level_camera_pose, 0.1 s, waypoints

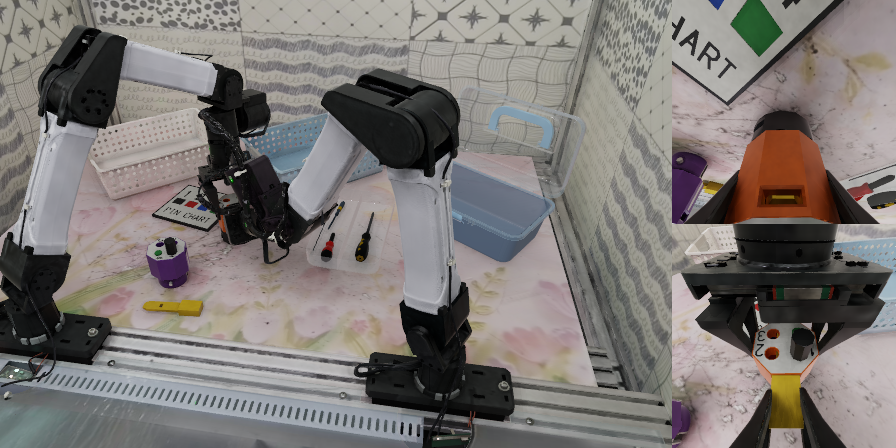R -169 556 786, -40 49 77, 90 3 44, 23. L -197 575 842, 7 98 -21, 89 3 45, 64. Camera 638, 0 59 81, 100 0 0
R458639447460549577590503544023 L451644461507598479589503545064

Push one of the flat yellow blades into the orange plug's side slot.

R458639446461549578590503544014 L451644461508598481590501544086
